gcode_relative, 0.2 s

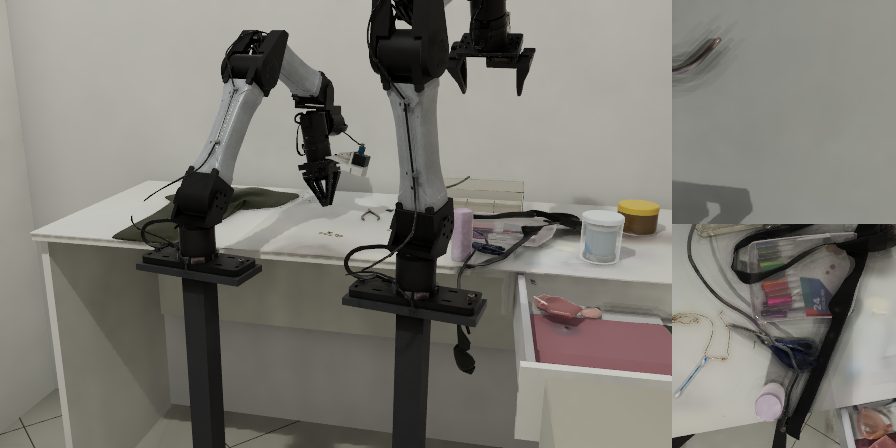R 279 -244 320, 49 1 -87, 0 -100 -1, 95. L 404 133 46, -10 -22 -97, -100 -1 10, 22. Camera -960 -482 429, 88 38 -28, 40 -92 0

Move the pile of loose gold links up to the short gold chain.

T2 G91 G1 X-29.5 Y-6.3 Z-1.4 A3.6 B0.4 C-2.3 S21.0
